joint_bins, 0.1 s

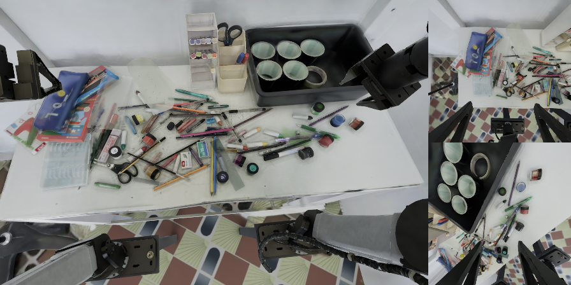R joints -26 87 88 -76 -9 32, 292 -348 218, 31 1 -95, -80 -53 -27, 58. L joints 13 78 98 -83 7 11, 280 271 305, 47 -2 -88, 0 -100 2, 93. Camera 47 -2 564, 39 -7 -92, -10 -99 3

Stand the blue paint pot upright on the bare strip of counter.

124 135 127 132 127 150 157 128 128 128 128 128 128 255
